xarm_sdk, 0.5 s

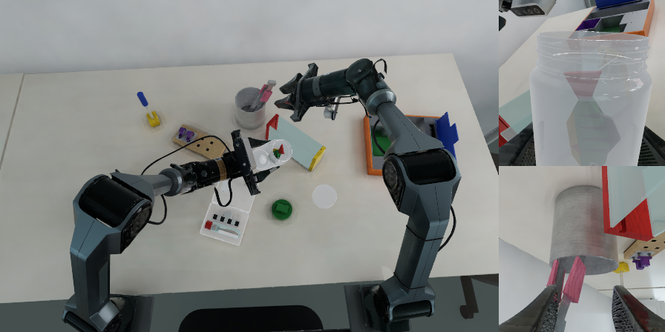R 499 -110 145, 28 68 -68, -93 37 -1, 41. L 357 -68 97, 35 -89 -30, -91 -25 -34, 63. Camera 10 -5 860, 39 -1 -92, -5 -100 -1
right.set_servo_cartesian([498.8, -110.3, 144.9, -179.2, 47.5, -111.3])
right.set_gripper_position(349)
left.set_servo_cartesian([357.4, -68.2, 96.6, -131.6, -63.3, -119.8])
left.set_gripper_position(537)

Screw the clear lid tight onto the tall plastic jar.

right.set_servo_cartesian([449.0, -140.5, 152.6, -169.2, 34.9, -93.1])
right.set_gripper_position(754)
left.set_servo_cartesian([357.5, -68.2, 96.6, -131.3, -63.3, -120.0])
left.set_gripper_position(195)
